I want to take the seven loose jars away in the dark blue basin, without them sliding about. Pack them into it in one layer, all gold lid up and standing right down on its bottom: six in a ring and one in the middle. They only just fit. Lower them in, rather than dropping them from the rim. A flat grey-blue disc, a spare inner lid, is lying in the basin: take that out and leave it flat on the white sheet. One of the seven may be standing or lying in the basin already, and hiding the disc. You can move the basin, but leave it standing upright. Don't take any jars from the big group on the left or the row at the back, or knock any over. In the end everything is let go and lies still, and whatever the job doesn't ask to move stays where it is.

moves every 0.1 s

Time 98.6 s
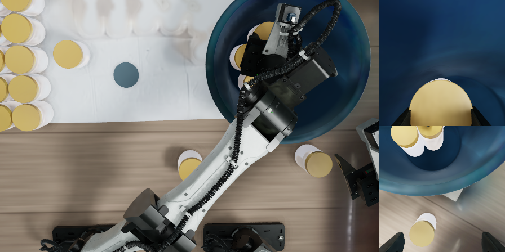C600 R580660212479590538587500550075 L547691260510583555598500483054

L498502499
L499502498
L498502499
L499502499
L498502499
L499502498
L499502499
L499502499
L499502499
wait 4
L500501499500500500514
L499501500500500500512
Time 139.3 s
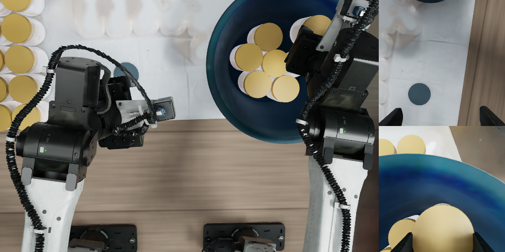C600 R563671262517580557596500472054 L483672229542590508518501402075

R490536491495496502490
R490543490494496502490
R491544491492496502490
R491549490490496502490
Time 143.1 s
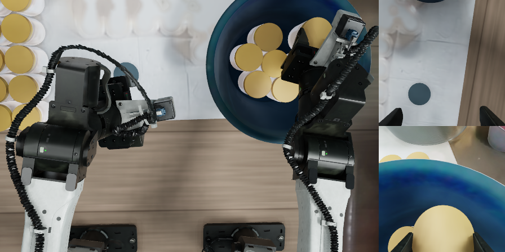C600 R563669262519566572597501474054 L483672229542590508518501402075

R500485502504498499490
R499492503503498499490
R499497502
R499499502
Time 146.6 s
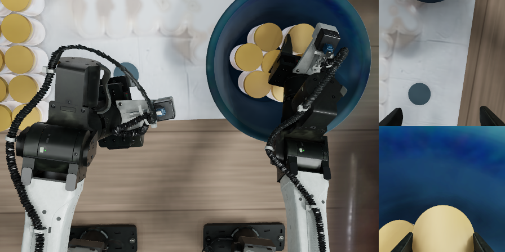C600 R560683260518560578597500477054 L483672229542590508518501402075

R497521498495501501490
R498519497495502501490
R499512497497502501490
R501505498
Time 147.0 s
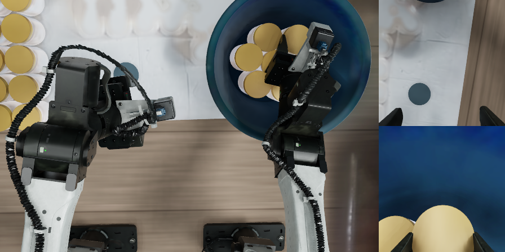C600 R559688260518563575597500477054 L483672229542590508518501402075

R501502499
R501502499
R501502499
R501502499
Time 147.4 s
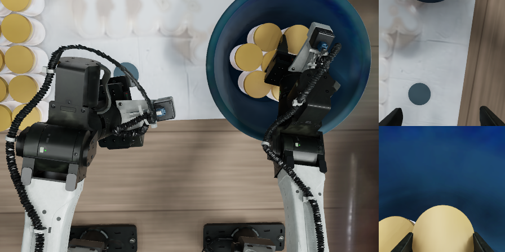C600 R560688260518563575597500476054 L483672229542590508518501402075

hold
R500502499
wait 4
R500501499499500500514
R500501499499500500512
R500501499499500500509
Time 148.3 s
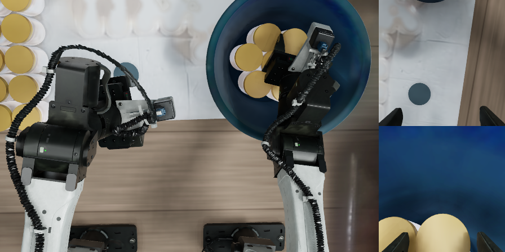C600 R560688260519563575597500476066 L483672229542590508518501402075

hold
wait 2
R499493499
R499485499
R495474494496500501500
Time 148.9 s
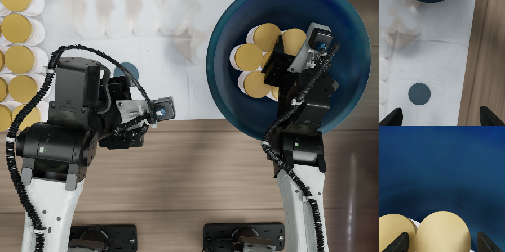C600 R559689259518565574597500476066 L483672229542590508518501402075

R490461491493501501500
R485449481488502503509
R482443468484502504509
R482448454480503505505
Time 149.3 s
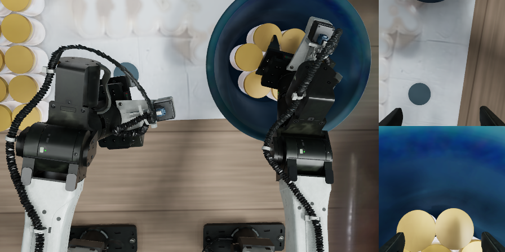C600 R554676257517572567597500476074 L483672229542590508518501402075

R483457442477503506500
R485468439476503506500
R487473440476503506500
R490478448480503505500
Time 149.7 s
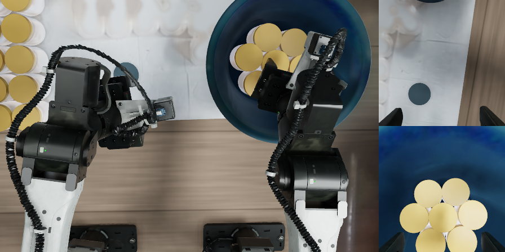C600 R550665246514584553597500475074 L483672229542590508518501402075

R491480454484502505500
R494486465489501504500
R496489474493501503500
R496489482496501503500
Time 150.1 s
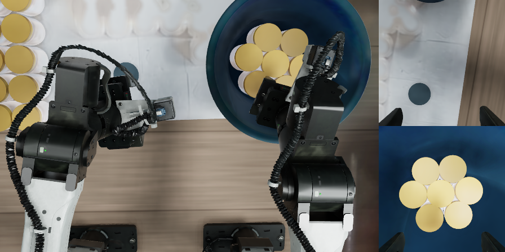C600 R549664239513590542596498474074 L483672229542590508518501402075

R496488487
R496487490
R497487491
R497489492
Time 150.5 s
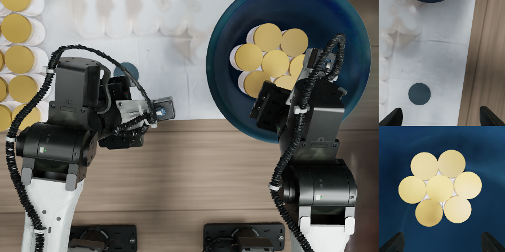C600 R548663237513590541596498473074 L483672229542590508518501402075

R497490494
R498494497
R499498499
hold
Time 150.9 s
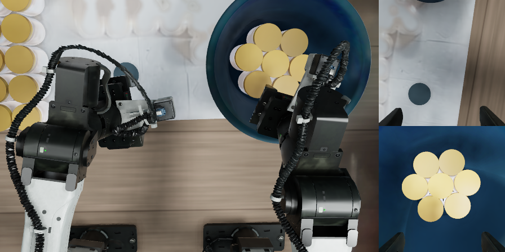C600 R548660236512590542596500473074 L483672229542590508518501402075

hold
hold
hold
hold
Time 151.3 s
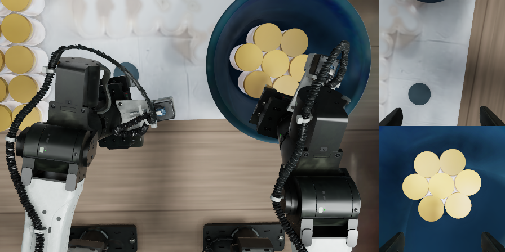C600 R548660236512590542596500473074 L483672229542590508518501402075

hold
hold
hold
hold
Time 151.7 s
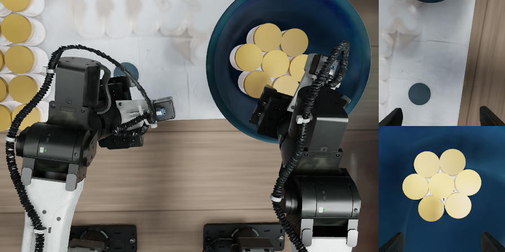C600 R548660236512590542596500473074 L483672229542590508518501402075

hold
hold
hold
hold
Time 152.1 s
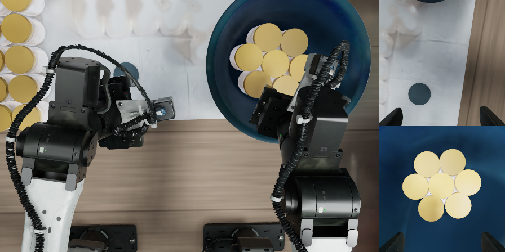C600 R548660236512590542596500473074 L483672229542590508518501402075

done
